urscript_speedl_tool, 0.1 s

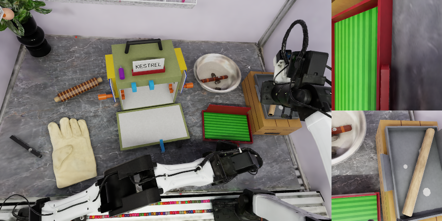R 383 506 337, 24 78 57, 97 -22 -11, 18. L 297 710 218, 41 64 64, -3 72 -70, 19. Camera 734, 8 89 45, 100 -9 0

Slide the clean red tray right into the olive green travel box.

speedl(in_tool([0.000, 0.000, 0.000, 0.00, 0.00, 0.00]), a=5) # right
rq_move(204) # right
speedl(in_tool([-0.001, -0.001, 0.005, 0.00, 0.00, 0.00]), a=5) # left
rq_move(204) # left
